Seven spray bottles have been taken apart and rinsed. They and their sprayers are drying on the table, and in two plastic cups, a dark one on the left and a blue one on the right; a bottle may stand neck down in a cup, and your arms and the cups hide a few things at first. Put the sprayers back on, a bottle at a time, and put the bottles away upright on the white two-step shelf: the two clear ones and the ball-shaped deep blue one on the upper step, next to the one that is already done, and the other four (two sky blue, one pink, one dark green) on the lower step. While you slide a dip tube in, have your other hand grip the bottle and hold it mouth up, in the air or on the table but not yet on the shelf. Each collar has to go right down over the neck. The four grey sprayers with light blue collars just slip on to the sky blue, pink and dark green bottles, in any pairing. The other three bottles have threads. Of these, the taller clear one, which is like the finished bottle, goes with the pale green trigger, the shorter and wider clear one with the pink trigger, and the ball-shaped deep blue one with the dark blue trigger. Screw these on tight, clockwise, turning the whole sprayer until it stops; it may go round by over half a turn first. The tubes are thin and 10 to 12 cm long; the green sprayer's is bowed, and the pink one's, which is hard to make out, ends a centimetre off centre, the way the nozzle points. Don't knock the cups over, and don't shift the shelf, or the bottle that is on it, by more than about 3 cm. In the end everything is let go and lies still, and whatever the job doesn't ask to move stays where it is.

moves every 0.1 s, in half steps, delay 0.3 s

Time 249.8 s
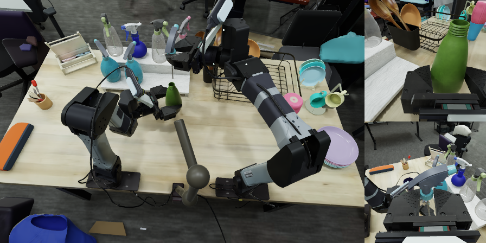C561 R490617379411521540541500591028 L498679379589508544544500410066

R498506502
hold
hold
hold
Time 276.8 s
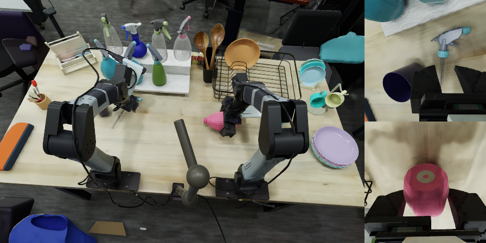C561 R547706363481598507493506400084 L438698384482589541588533466042

R501500486494500500490
R502500492
hold
hold
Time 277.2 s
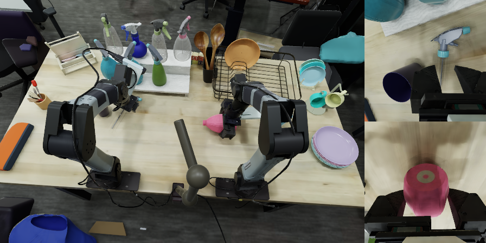C561 R547707360481598502493501400084 L438698384482589541588533466042

hold
hold
R500500502502500500514
R500500502502500500509
R500500502500500500509
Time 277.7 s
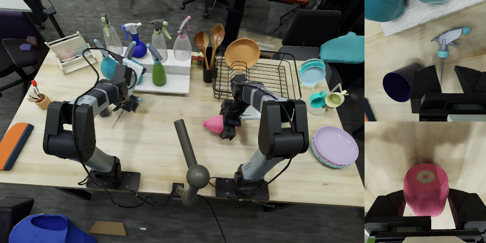C561 R547707359481598501493500400084 L438698384482589541588533466042

hold
hold
hold
hold
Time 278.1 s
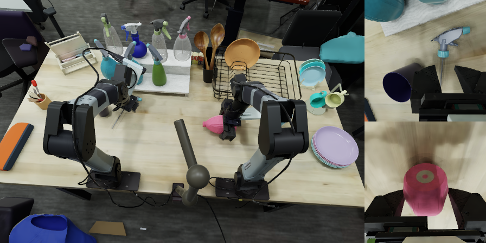C561 R547707359481598501493500400092 L438698384482589541588533466042

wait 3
R501490488496498500500
R502482474490498499500
R504460468488496499500
R506436470488494499500
R507410484496482498500
R507394488502470498500
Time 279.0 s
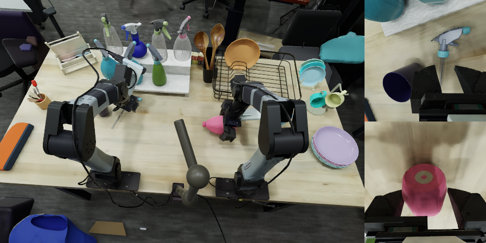C561 R547707356481598498493496400092 L438698384482589541588533466042

R507396490504448496500
R505404486506430494500
R503418484503412490500
R499430482503398488500
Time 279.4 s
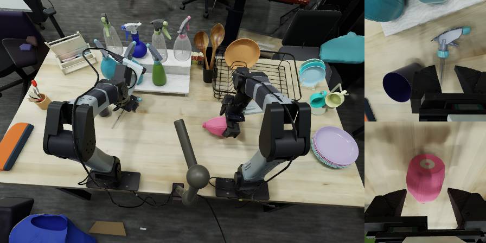C561 R547695356481598495501495400092 L438698384482589541588533466042

R499442482501392488500
R503454482499390486500
R509462481497390484500
R513466483497388482500
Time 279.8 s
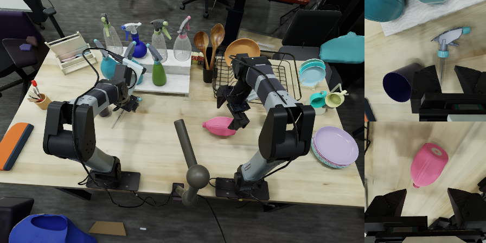C561 R546682357486599494540500408092 L438698384482589541588533466042

R517470487495388482500
R519474489495388482500
R520478495493388482500
R520482497493388482500
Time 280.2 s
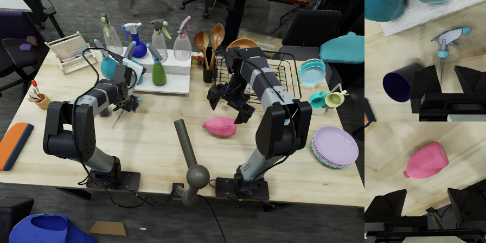C561 R545677356496599490581497441092 L438698384482589541588533466042

R518486507493388482500
R517492513493390482500
R513496521495390484500
R510502529495390484500
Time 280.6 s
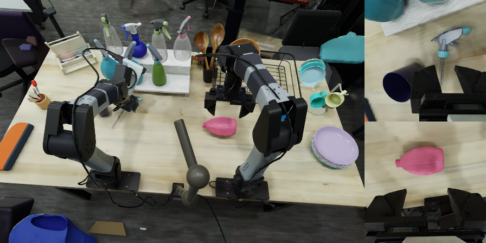C561 R546675355507599488598492484092 L438698384482589541588533466042

R506508532493390484500
R502514532491390484500
R498524530489390485500
R496534526485390487500
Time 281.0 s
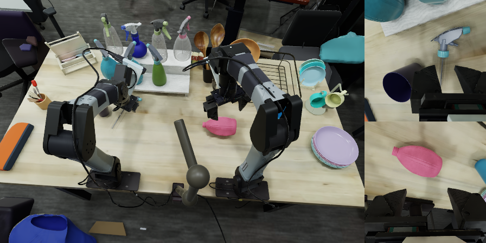C561 R547675357519598492590486541092 L438698384482589541588533466042

R491544523483392487500
R485552523483394489500
R481552515484408493500
R481550509484422495500
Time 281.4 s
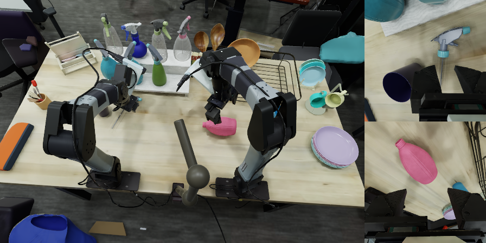C561 R546679360527596498556486582092 L438698384482589541588533466042

R488538499486450497500
R495528486488470497500
R499516488492484496500
R501508490496492496500
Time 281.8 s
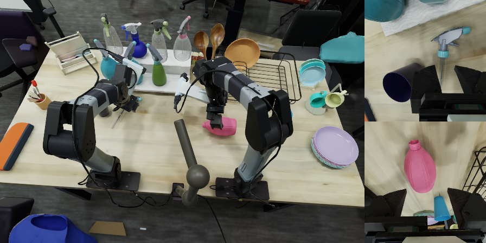C561 R543686361530595501517494598092 L438698384482589541588533466042

R500504496498494498500
R500504496
R502504496
R502504496
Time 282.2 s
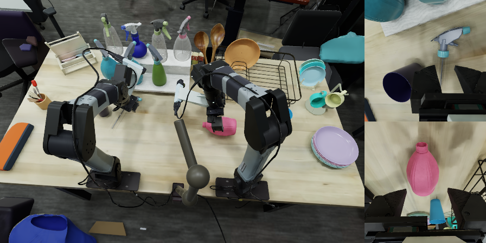C561 R543689360531595500509497600092 L438698384482589541588533466042

R502502496
hold
hold
hold
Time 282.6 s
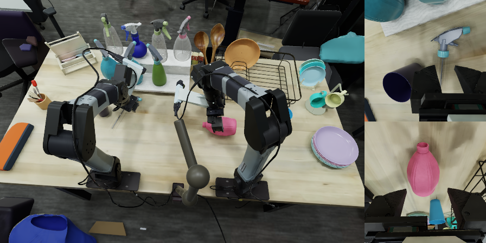C561 R543689359531595499508498600092 L438698384482589541588533466042

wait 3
R497510512508506502500 L498504504
R493520524516512503500 L498510506502500498500
R497538522516510503500 L497520512504500496500
R503548518512506503500 L497530516506500496500
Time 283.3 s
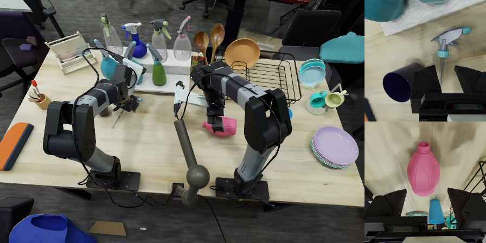C561 R543689359531595500507498600092 L438698384482589541588533466042

R511554513508500504500 L495542518
R513554515506496504500 L495548518
R515548515506498502500 L497544522
R517546513504500502500 L497538524
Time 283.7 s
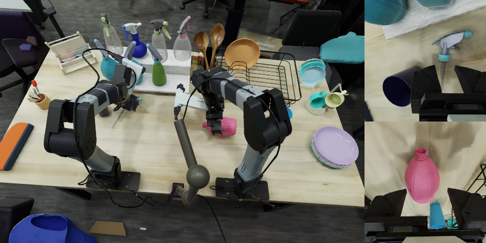C561 R543696360531595502509495599092 L438700387483589543588533467042

R515538509 L497530518
R514536505500504502500 L497526514
R514524495498506498500 L497518510
R515516487494508498500 L498516506
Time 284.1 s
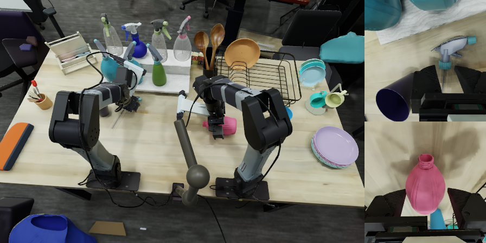C561 R546704359531595503507495600092 L438706390483589543588533466042

R511510487494506498500 L498512500
R510506491496506498500 L498510498
R506504496496506498500 L498508496
R506502496498506500500 L498510496
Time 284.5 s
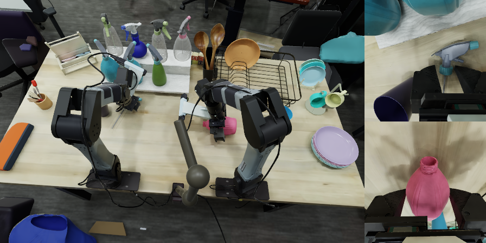C561 R547707358532595501508496600092 L438708392484588544588533467042

R506502496498506500500 L498510494
R506500496 L498510494
R506500496 L498508494
R504500496 L500506496
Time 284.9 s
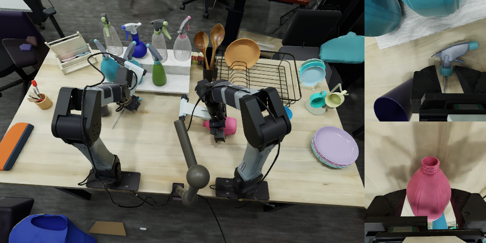C561 R548708357532595500508497600092 L438708392484588544588533467042

R502500496
hold
hold
hold
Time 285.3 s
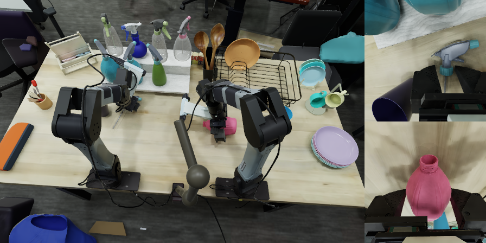C561 R549708357532595499510497599092 L437709392484589544589532467042

R498500498498500500460 L500500498500500500460
R500500500500500500460 L500500498500500500460
R500500500500500500460 L500500498500500500473
R498500502500500500460 L500500500500500500473
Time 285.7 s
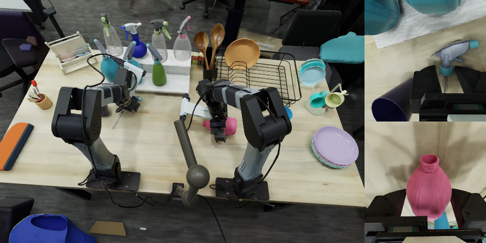C561 R549708357533595499511497599092 L437709392484589543589532467042

R498500502500500500460 L500500500500500500473
R502498496498500498490 L497500490496500500490
R503494490496500498490 L497500478490500501490
R501486486494502498490 L508486471488506497490
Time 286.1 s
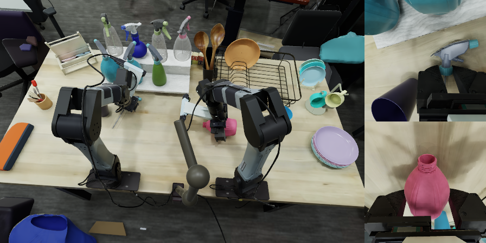C561 R549708357533594499511498599084 L437709392484589543589532466027

R497480484494504502490 L520472463484512493490
R482466495501508510490 L537438456487518483490
R466456506509512517490 L554404459497524476490
R440442530526518531490 L572364466512528465490
R421432547537520542490 L584342467521532457490
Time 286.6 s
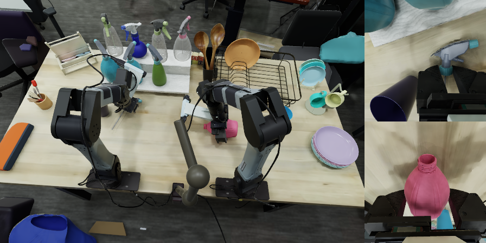C561 R550707354534594494512502599084 L438709388487591539588529463027

R399422554543524554490 L590332467529528448490
R379420559548524563490 L590332463531526442490
R367418558548520571490 L585322473539522440490
R361416556547518577490 L583308485545522439490
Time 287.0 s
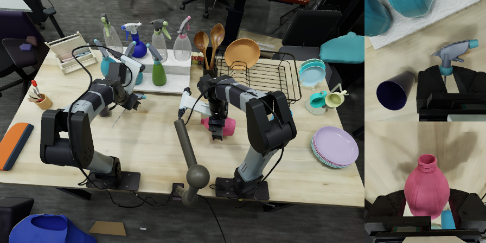C561 R544701356522597499521496598084 L447690383506588546587518454027

R361418554543514582490 L580296493550522439490
R361422548539510584490 L574288494554524439490
R362422546537506586490 L568284492557524441490
R361412550539502588490 L568278492561526444490
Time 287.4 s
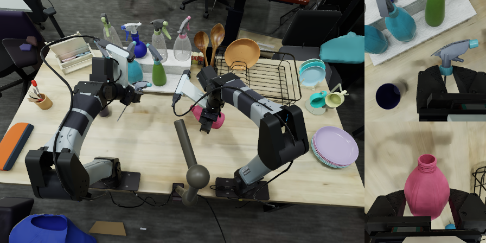C561 R530692361498599516533485593084 L456669380530575559585507448027

R365396552539498590490 L570270490563530446490
R367380552541496592490 L567266486565532448490
R375364547541492592490 L569264478567534448490
R382350541542490594490 L570264468567536450490
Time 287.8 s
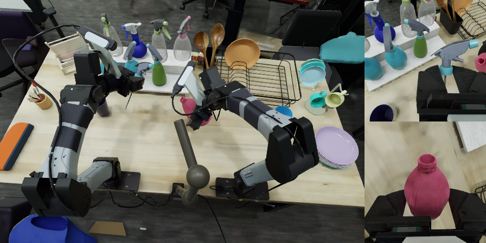C561 R514686365463588531545488588084 L465640379554545571581496441027

R394338530541486590490 L579270451567540450490
R407330520541482586490 L586272435567544450490
R424336510539480576490 L584306429559544450490
R440344502536480566490 L574338430549540453490
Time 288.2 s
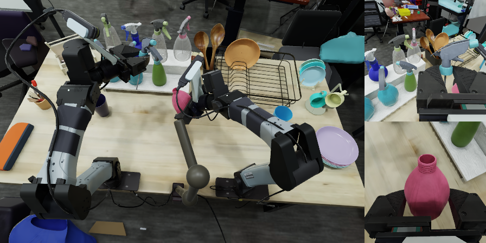C561 R500677369436566539549497587084 L474615380570512571571493430027

R456366497531482552490 L558388436536534464490
R470386494529486542490 L547432445524528473490
R484412499528492528490 L528472466513516485490
R494436500525496517490 L517494479506510494490
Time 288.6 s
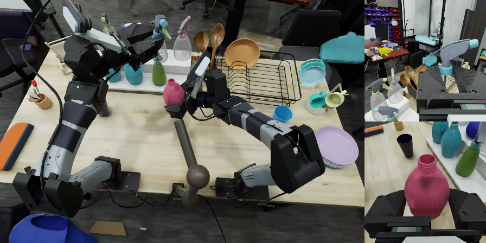C561 R490665370418541539545505589084 L487592373582480553554498416027

R496444502523498513490 L507494486504504498490
R496444504523498513490 L503488486506502498490
R496444504523498511490 L503484486506502498490
R494442504523498513490 L503484486506502498490
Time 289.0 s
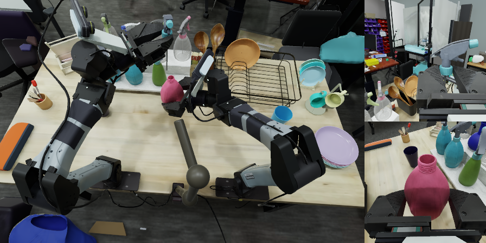C561 R488661369414534538542507590084 L492591369585473545546498411027

R494442504523498513490 L503484486506502498490
R494442504523498513490 L503484486506502498490
R494446504521498511490 L501484488506502498490
R494458502517498509490 L497484490506500498490
R496472502512498505490 L498486492
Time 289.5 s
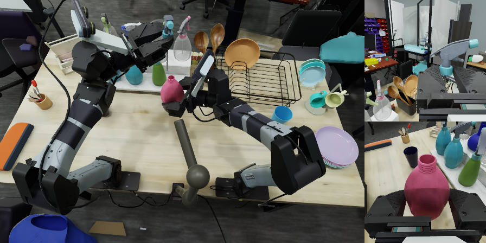C561 R488661369414533538542506590084 L492591369585473545546498411027

R496486502506498504490 L498490492
R498494502 L498492494
L498494498
hold
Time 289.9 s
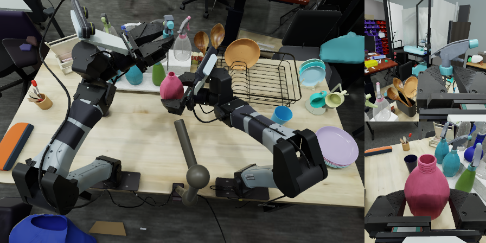C561 R488654370412526540542501591084 L493590368586472543545499411027

R500504502
R500504502
R500504502
R500504502
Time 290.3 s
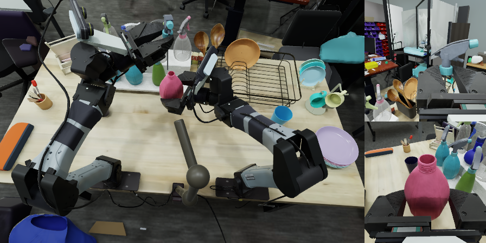C561 R488654370412525540541500591084 L492589367585471543545500411027

hold
R500504502
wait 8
L504506502
L508512504500500502490
L510518503
L512524505502500504490
L510522503
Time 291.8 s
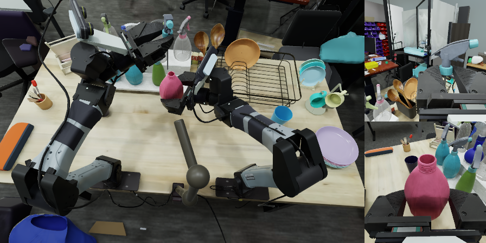C561 R488654370412525540541500591084 L492589368585471543545500411027

L506520504
L504520504
L504520504
L504518504
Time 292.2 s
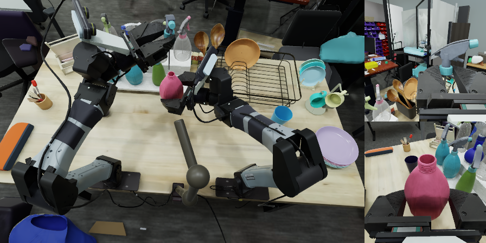C561 R488654370412525540541500591084 L494590368585471543545500411027

L504520504
L504516502
L502510500
hold
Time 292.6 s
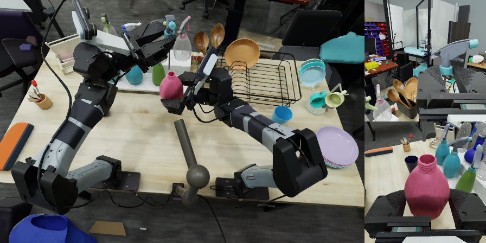C561 R488654370412525540541500591084 L494590368585471543545501411027

hold
hold
hold
hold
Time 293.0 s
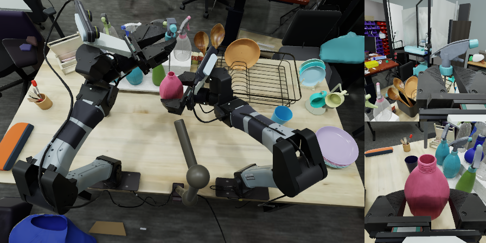C561 R488654370412525540541500591084 L494592369586472543545501411027

hold
L502502498
L504504500500502500490
L506510500500504498490
L506512498
L506518498
L504520498
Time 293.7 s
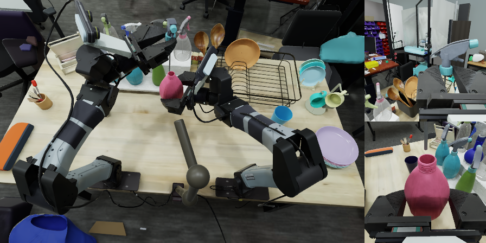C561 R488654370412525540541500591084 L494592368586472543545502411027

L502524498
L502528496
L500542496
L500550494
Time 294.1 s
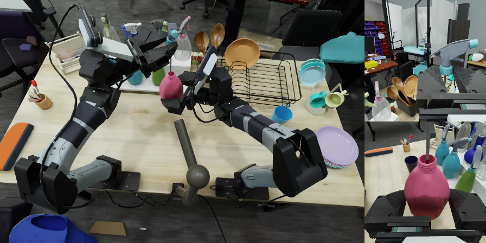C561 R488654370412525540541500591084 L495596369586472542545502411027

L498560492
L497560490504504496490
L497556490502502498490
L498554492500502498490
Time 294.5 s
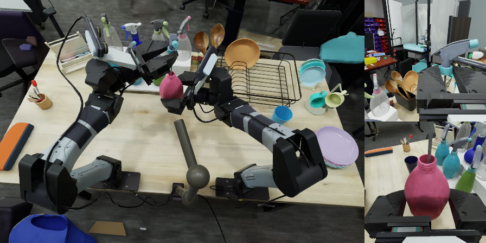C561 R488654370412525540541500591084 L495606369586473543545500411027

L500544498486500505490
L502538506473498512490
L504528508469498514490
L504520508471498514490
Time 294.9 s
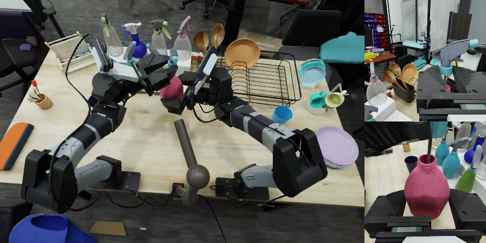C561 R488654370412525540541500591084 L495618369586475544545498411027

L502508506481498509490
L502504504486498507490
L500498500494500504490
L500488498
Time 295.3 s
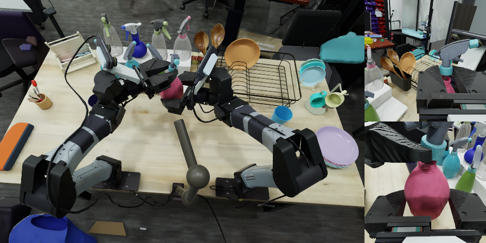C561 R488654370412525540541500591084 L495623370587486547546489412027

L500478498
L500476496
L500478496
L500488496
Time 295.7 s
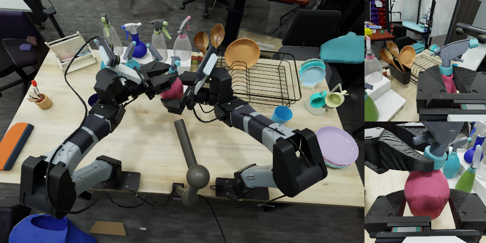C561 R488654370412525540541500591084 L495626370587491548547485413027

L500496498
hold
hold
L498508500500500496490
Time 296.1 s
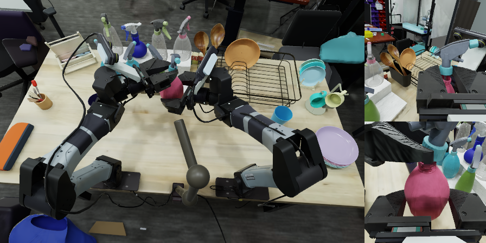C561 R488654370412525540541500591084 L495624370587489548547486413027

L494516500498498494490
L494524500498498494490
L496532500
L496526500
L496516500
L496512502
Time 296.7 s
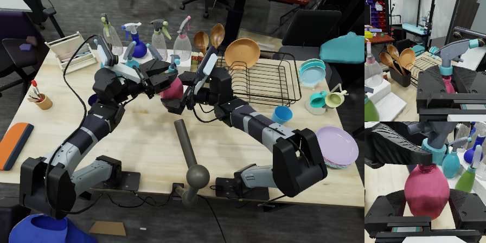C561 R488654370412525540541500591084 L495625370587489548546486412027

L496514502
L496516502
L498518502
L498514502
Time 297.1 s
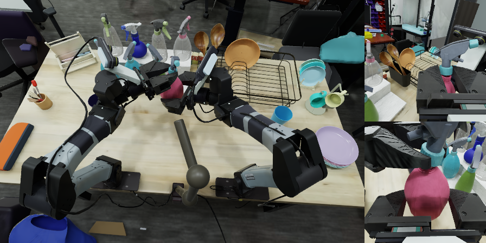C561 R488654370412525540541500591084 L495625369587488548546486412027

L498508504
L498508504
L498508504
L500506502
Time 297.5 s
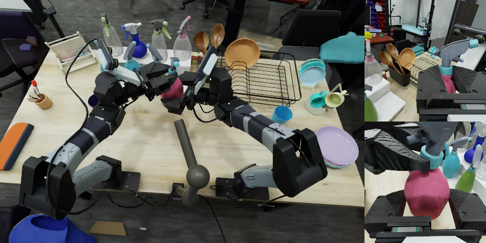C561 R488654370412525540541500591084 L495626369587487548546486412027

L500506502
L500506502
L500506502
L500506502
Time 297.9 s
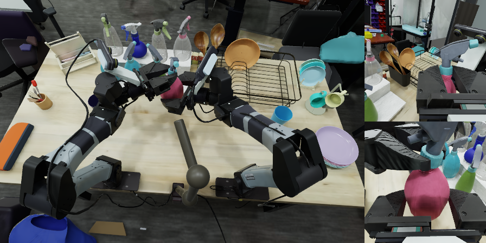C561 R488654370412526540541501591084 L495627370587487548546485413027

L500506500
L500504500
L500504500
L500506500
L500504500
L500504500
L500504500
L500504500
L500504500
L500504500
L500504500
L500504500
L490504505
L480506507
L482504505
R504496502 L486502505
R504494504 L510500497
R506494506 L529500488
R504494504 L527500488
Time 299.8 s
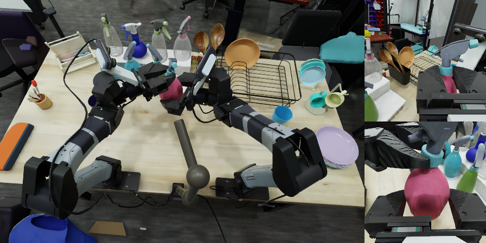C561 R487655369412526539540501592084 L493627369588488546545485412027

R502494502 L517500489
R496494496 L493500488
R498494496 L477500489502506500490
R498494498 L481498481502508500490
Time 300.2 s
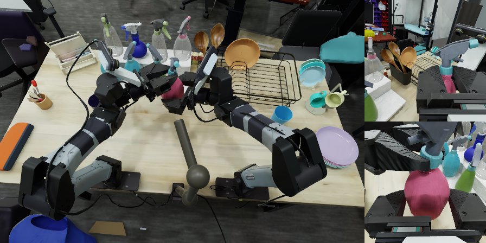C561 R488655370412526540541501591084 L495627370586488550548484414027

R500496500 L491496477502506500490
R506496506 L499494476
R506496508 L503494476
R509498512502506500490 L501494482
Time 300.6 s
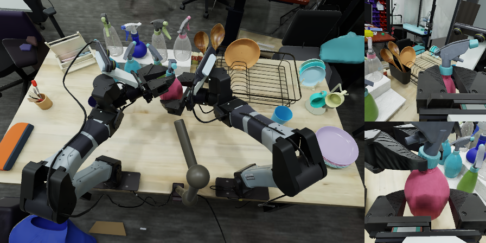C561 R487655369411526538539501592084 L493627368586488549547484413027

R511500513500508500490 L499496486
R513502517500510498490 L499498490
R513502517500510498490 L501500488
R513502517498510498490 L503502490
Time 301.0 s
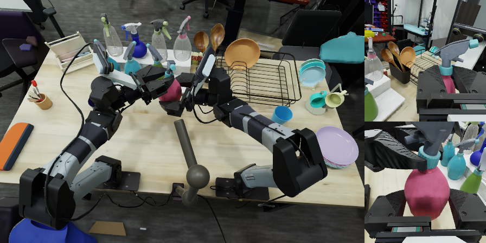C561 R486654367410525535536500593084 L492627367586487550548484414027

R513502517498510498490 L504504492
R513502517498510500490 L504506494
R513502517498512500490 L506508496
R513502519498512500490 L506512498
